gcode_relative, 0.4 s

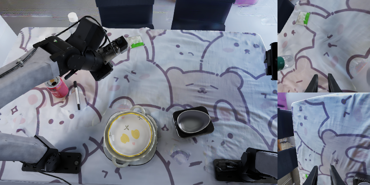R 287 -368 213, 45 -11 -89, -89 -6 -45, 23. L 308 147 162, 49 -23 -84, -76 -59 -28, 19. Camera -85 6 720, 46 4 -89, 5 -100 -2

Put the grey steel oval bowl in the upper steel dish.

T1 G91 G1 X0.0 Y0.0 Z0.0 A0.0 B0.0 C0.0 S23.6
T2 G91 G1 X22.7 Y29.8 Z10.3 A-0.2 B-0.4 C2.0 S19.6
